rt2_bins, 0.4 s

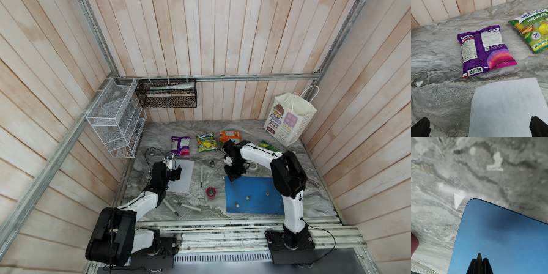R 296 -81 46, -19 15 -97, 21 -96 -19, 6. L 360 251 117, 88 -9 -47, -19 -97 -17, 94. Camera -117 61 905, 64 -1 -76, -3 -100 -2

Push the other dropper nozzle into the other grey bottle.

0 144 134 135 165 107 160 255 113 107 122 158 162 94 0
